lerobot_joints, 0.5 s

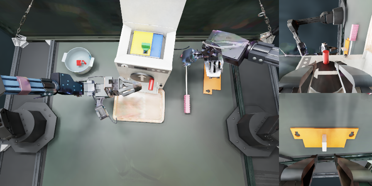R joints -44 4 24 -19 81 -29, 242 -302 81, -5 -42 -91, 99 -10 0, 32. L joints 30 15 49 30 -68 80, 141 14 156, 3 -100 1, 2 -1 -100, 38. Camera -5 0 703, 22 2 -98, 1 -100 -1
{"right_j1.pos": -43.6, "right_j2.pos": 4.0, "right_j3.pos": 23.7, "right_j4.pos": -19.0, "right_j5.pos": 81.2, "right_j6.pos": -29.1, "right_grip.pos": 59, "left_j1.pos": 29.7, "left_j2.pos": 14.8, "left_j3.pos": 49.5, "left_j4.pos": 30.2, "left_j5.pos": -67.9, "left_j6.pos": 80.2, "left_grip.pos": 68}

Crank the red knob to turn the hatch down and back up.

{"right_j1.pos": -43.6, "right_j2.pos": 4.0, "right_j3.pos": 23.7, "right_j4.pos": -19.0, "right_j5.pos": 81.2, "right_j6.pos": -29.1, "right_grip.pos": 61, "left_j1.pos": 27.8, "left_j2.pos": 17.2, "left_j3.pos": 44.9, "left_j4.pos": 28.5, "left_j5.pos": -65.4, "left_j6.pos": 79.5, "left_grip.pos": 69}
